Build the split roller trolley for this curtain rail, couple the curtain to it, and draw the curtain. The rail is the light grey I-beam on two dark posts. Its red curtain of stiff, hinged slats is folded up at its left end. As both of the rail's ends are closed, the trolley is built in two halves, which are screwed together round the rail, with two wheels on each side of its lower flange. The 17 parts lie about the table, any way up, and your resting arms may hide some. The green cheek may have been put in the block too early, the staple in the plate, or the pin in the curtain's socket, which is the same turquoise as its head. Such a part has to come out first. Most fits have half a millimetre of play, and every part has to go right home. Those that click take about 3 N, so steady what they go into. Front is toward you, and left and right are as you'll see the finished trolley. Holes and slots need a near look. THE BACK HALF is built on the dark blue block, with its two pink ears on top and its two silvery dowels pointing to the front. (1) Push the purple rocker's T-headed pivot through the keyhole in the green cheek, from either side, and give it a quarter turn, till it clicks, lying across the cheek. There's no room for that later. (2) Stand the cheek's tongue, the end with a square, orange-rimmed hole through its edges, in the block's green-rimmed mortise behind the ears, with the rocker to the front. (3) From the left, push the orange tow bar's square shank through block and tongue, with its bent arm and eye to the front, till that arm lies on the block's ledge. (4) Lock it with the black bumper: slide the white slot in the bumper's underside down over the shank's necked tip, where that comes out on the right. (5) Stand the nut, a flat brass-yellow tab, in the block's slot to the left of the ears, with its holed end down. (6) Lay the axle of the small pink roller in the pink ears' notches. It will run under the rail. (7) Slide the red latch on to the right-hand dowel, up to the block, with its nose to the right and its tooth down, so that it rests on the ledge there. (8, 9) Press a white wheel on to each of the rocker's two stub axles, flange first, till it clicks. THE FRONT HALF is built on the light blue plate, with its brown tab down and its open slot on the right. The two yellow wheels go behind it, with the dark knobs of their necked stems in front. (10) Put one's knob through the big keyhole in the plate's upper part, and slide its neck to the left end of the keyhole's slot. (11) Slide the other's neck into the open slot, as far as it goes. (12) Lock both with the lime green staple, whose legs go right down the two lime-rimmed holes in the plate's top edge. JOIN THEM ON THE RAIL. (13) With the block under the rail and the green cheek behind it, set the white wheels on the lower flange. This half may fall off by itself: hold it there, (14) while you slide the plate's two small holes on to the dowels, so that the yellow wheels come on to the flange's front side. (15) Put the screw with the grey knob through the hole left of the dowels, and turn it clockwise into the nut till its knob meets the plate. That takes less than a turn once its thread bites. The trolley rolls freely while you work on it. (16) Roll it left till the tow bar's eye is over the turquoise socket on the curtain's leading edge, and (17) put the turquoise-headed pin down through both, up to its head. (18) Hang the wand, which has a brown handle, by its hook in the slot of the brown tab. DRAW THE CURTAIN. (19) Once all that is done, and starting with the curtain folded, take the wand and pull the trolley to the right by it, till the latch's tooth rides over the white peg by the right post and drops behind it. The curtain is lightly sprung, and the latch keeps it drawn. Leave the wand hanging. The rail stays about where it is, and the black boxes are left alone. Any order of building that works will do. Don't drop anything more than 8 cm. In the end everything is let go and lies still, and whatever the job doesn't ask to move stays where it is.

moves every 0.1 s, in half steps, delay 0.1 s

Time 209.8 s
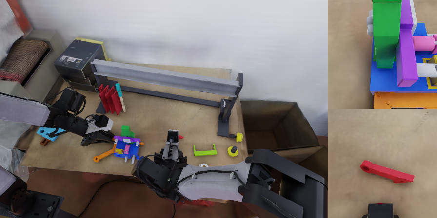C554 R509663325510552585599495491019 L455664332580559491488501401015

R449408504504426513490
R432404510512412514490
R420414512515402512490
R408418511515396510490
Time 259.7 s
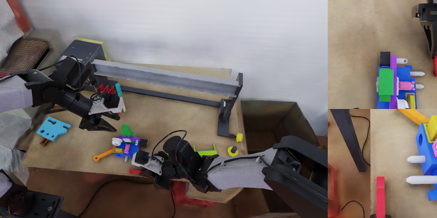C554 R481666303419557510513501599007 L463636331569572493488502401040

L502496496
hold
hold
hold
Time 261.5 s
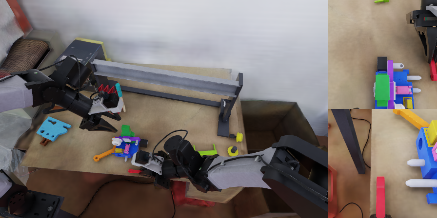C554 R481666303418556510512500599007 L466637331571570493487503401040

L538540499
L525536495501498504500
L517530494500498504500
L509522495
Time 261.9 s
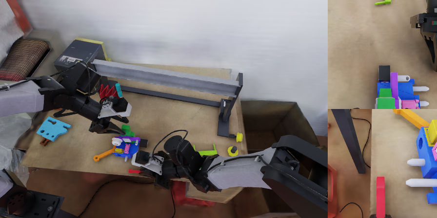C554 R481666303418556510512500599007 L470641330571570492486503401040

L505516495
L503514494
L503514494
L501514494
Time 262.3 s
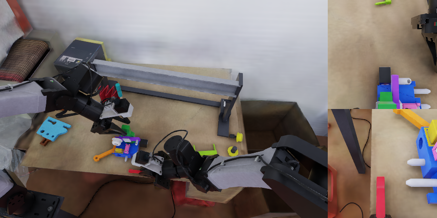C554 R481666303418556510512500599007 L471641330571570492486503401040

L501514494
L500512496
L500506500
hold
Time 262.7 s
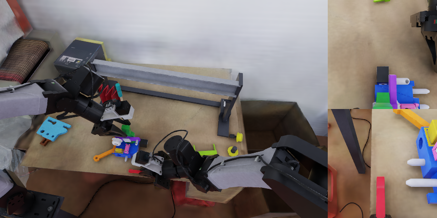C554 R481666303418556510512500599007 L471643330570571492487502401040

L500502500500500500460
L500502500500500500460
L500500500500500500483
L498500500500502500488
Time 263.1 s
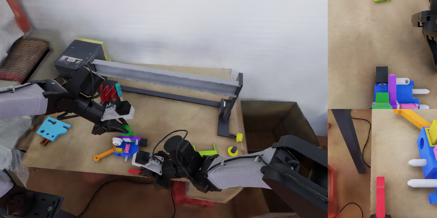C554 R481666303418556510512500599007 L471643330570571493487502401014

L498500500500502500488
L500500500500502500488
L477530487492498515490
L455558474484496530490
L450570468480496534490
L446580465477496536490
L446578463477496536490
L446578463477496536490
L446578463477496536490
L446578463477496536490
L446578463477496536490
L446578463477496536490
L446578463477496536490
L446578463477496536490
R501500508 L446578463477496536490
R502500516498500498493 L446578463477496536490
R501500522 L446578463477496536490
R499496524 L446578463477496536490
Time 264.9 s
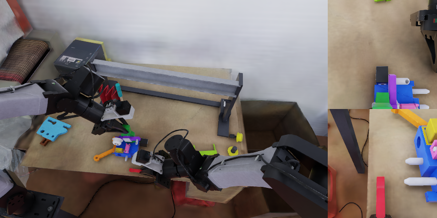C554 R482666305418557511514501599007 L471643330570571493487502401014

R493494521500498500493 L446578463477496536490
R490494515 L446578463477496536490
R489498507 L446578463477496536490
R490500503 L446578463477496536490
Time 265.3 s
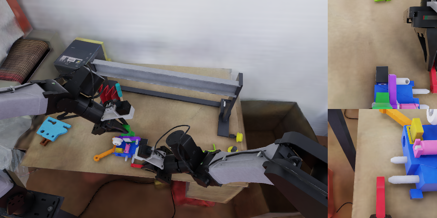C554 R482665307418557512515501599007 L471643330570571493487502401014

R490500503 L446578463477496536490
R490500503 L446578463477496536490
R490500503 L446578463477496536490
R494502501 L446578463477496536490
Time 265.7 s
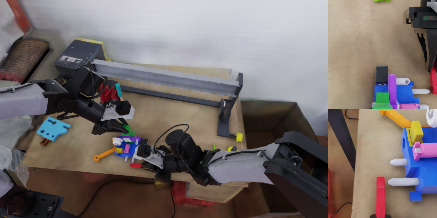C554 R481664308418556511514500599007 L471643330570571493487502401014

R498508498 L446578463477496536490
R500510496 L446578463477496536490
R500504498 L446578463477496536490
L446578463477496536490
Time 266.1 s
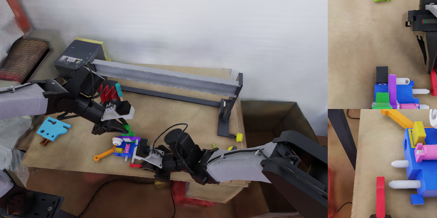C554 R481666307418557510513501599007 L471643330570571493487502401014

R498496502 L446578463477496536490
R498496502 L446578463477496536490
L446578463477496536490
L446578463477496536490
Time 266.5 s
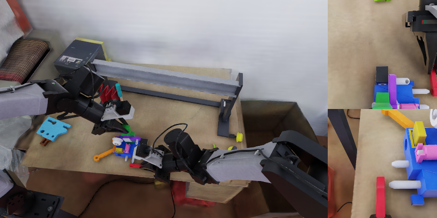C554 R481665308418557510513501599007 L471643330570571493487502401014

L446578463477496536490
R503502506502504498493 L446578463477496536490
R507506511502506496493 L446578463477496536490
R506506515505508495493 L446578463477496536490
R508506517507510495493 L446578463477496536490
R508506517507510495493 L446578463477496536490
R506504517505510495493 L446578463477496536490
R504504513504508497493 L446578463477496536490
R505504511504506497493 L446578463477496536490
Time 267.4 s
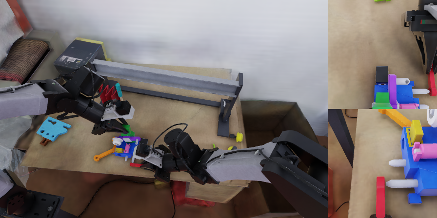C554 R481665308419557511514500599007 L471643330570571493487502401014

R505502511504506499493 L446578463477496536490
R505502511504506499493 L446578463477496536490
R503502508502504498493 L446578463477496536490
R503502506 L446578463477496536490
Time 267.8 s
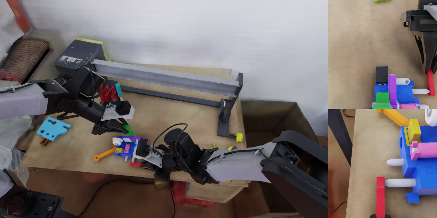C554 R482666309420558513515499599007 L471643330570571493487502401014

R501502504 L446578463477496536490
L446578463477496536490
L446578463477496536490
L446578463477496536490
R501500506 L446578463477496536490
R503500510498496502493 L446578463477496536490
R502500516 L446578463477496536490
R504502521 L446578463477496536490
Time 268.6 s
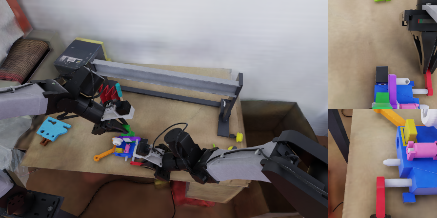C554 R482665311419557514515498599007 L471643330570571493487502401014

R504502521496494501493 L446578463477496536490
R502502514494492501493 L446578463477496536490
R501502512494490501494 L446578463477496536490
R501500508494490501493 L446578463477496536490
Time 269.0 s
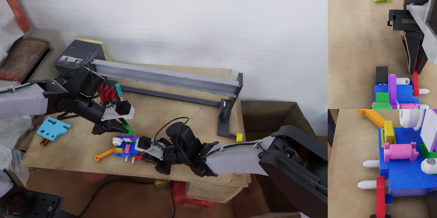C554 R482665316419557514515498599007 L471643330570571493487502401014

R501498508496494501493 L446578463477496536490
R502496512498500502493 L446578463479496536490
R504494517500504502493 L446578463477496536490
R504492521 L446578463477496536490
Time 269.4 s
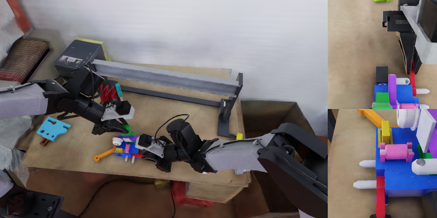C554 R482666316419557512514499599007 L471643330570571493487502401014

R504492521 L446578463477496536490
R504492519 L446578463477496536490
R504492519 L446578463477496536490
R504492519 L446578463477496536490
R504492519 L446578463477496536490
R504492519 L446578463477496536490
